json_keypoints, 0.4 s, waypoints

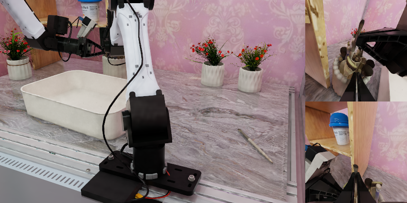R 494 68 197, 80 59 -1, 59 -80 0, 6. L 468 96 132, 42 -89 -16, -84 -45 30, 4. Camera -438 -509 378, 84 38 -39, 41 -91 0
{"right": {"points": [397.2, -3.0, 197.7, 486.1, 78.7, 197.1, 501.4, 58.0, 197.2]}, "left": {"points": [417.8, 203.2, 150.9, 458.2, 90.6, 135.2, 478.0, 101.2, 128.0]}}

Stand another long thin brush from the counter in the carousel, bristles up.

{"right": {"points": [397.0, -3.0, 180.2, 488.9, 74.7, 176.6, 500.5, 58.4, 176.6]}, "left": {"points": [416.0, 202.8, 140.4, 455.0, 90.1, 122.2, 475.5, 101.3, 113.7]}}
